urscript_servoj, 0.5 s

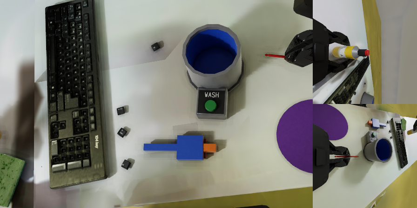R joints -27 -52 39 -64 -8 1 62, 450 -356 46, 16 50 -85, 95 -30 0, 4. L joints 26 38 -3 -81 32 -21 -20, 391 360 65, 88 -34 -33, -36 -93 -1, 50. Camera 117 -222 849, 31 18 -93, -9 -97 -22
servoj([-0.4680, -0.9030, 0.6736, -1.1230, -0.1365, 0.0204, 1.0772]) # right
rq_move(244) # right
servoj([0.4581, 0.6688, -0.0588, -1.4176, 0.5604, -0.3741, -0.3437]) # left
rq_move(116) # left

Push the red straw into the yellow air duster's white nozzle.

servoj([-0.2449, -1.1658, 0.5079, -1.6609, -0.4357, 0.1703, 0.9784]) # right
rq_move(255) # right
servoj([0.4396, 0.6894, -0.2000, -1.7592, 0.2367, -0.1636, -0.1248]) # left
rq_move(234) # left
